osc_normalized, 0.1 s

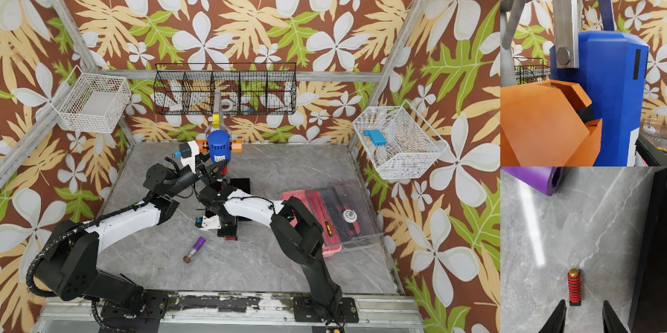R 239 18 40, 2 2 -100, 100 -2 2, 34. L 349 29 352, 49 -82 29, -85 -52 -2, 62. Camera -127 -66 871, 64 1 -77, 2 -100 0

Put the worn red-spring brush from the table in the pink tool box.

[0.003, 0.002, 0.003, 0.004, -0.003, -0.001, 0.31, 0.000, 0.000, 0.000, 0.000, 0.000, 0.000, -0.06]
